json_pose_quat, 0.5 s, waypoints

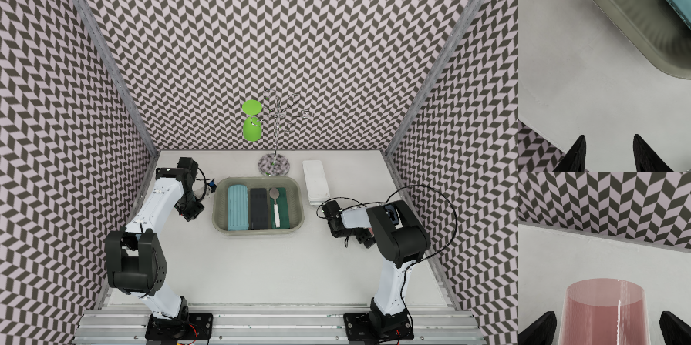R 322 -382 38, 24 -91 -33, -97 -26 2, 92. L 327 303 129, 12 9 -99, -69 -71 -15, 42. Camera -117 57 897, 63 0 -77, 0 -100 0
{"right": {"position": [0.322, -0.382, 0.038], "rotation": [0.358, 0.652, -0.491, 0.453], "gripper": 0.092}, "left": {"position": [0.327, 0.303, 0.129], "rotation": [0.066, -0.923, 0.376, -0.041], "gripper": 0.042}}

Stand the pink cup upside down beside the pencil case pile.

{"right": {"position": [0.324, -0.373, 0.032], "rotation": [0.358, 0.651, -0.492, 0.454]}, "left": {"position": [0.327, 0.303, 0.128], "gripper": 0.041}}
